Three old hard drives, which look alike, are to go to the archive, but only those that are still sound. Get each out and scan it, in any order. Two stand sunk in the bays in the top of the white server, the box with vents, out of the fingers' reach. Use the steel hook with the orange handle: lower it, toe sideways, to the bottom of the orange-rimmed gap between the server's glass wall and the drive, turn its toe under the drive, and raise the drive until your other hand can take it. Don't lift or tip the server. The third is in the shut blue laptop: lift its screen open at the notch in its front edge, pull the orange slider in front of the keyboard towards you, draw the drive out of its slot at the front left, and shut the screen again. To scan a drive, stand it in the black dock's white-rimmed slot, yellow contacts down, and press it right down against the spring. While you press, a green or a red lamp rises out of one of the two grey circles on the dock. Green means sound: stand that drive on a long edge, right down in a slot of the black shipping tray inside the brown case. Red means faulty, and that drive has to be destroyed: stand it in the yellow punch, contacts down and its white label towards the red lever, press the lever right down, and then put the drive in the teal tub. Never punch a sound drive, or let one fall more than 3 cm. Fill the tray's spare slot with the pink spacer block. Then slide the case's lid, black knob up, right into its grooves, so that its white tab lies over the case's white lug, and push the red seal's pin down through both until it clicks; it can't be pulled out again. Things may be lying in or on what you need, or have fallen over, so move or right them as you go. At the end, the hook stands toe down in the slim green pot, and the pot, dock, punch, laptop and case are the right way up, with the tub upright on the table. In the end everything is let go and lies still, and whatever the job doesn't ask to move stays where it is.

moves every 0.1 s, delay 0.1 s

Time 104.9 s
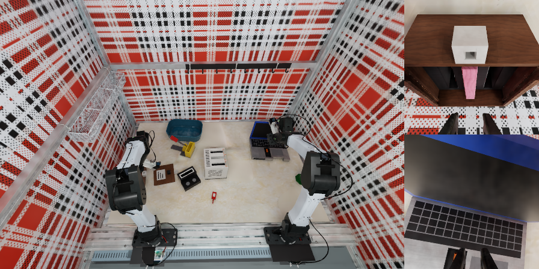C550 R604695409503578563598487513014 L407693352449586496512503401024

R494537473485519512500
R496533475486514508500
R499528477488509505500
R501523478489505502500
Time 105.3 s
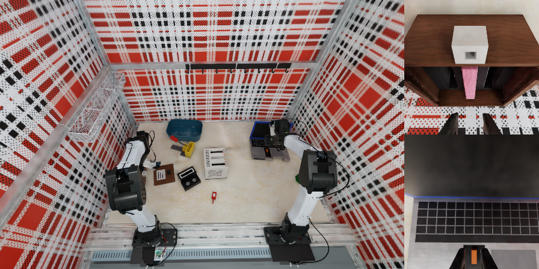C550 R602700407503581558600500496014 L407693352449586496512503401024

R502521479490503501500
R502520479490501500500
R501520480490501500500
R502520480490500499500
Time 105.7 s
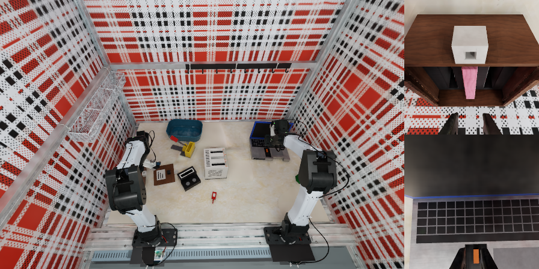C550 R602701406503582557600502493014 L407693352449586496512503401024

R502518482491500499500
R501513487494500499500
R501507493497500500500
R501502498
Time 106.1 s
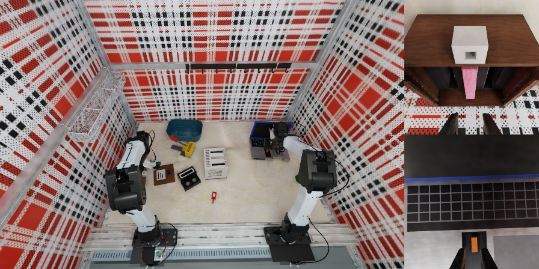C550 R602705402503586551600501492014 L407693352449586496512503401024

hold
R501498502
R501499502
R500499502
R499499502
R499499502
R500499502
R500499502
R500498502
R501504503
R503510505503500499500
R503516503502500499500
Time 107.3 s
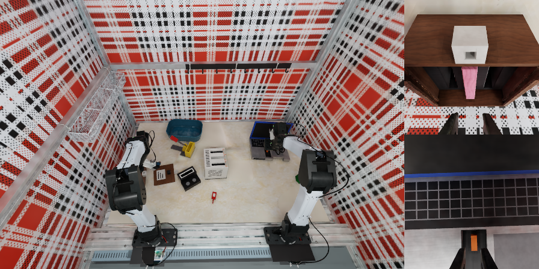C550 R602706401503587550600501492014 L407693352449586496512503401024

R503520498500500499500
R503513499
R503505500
R503500502
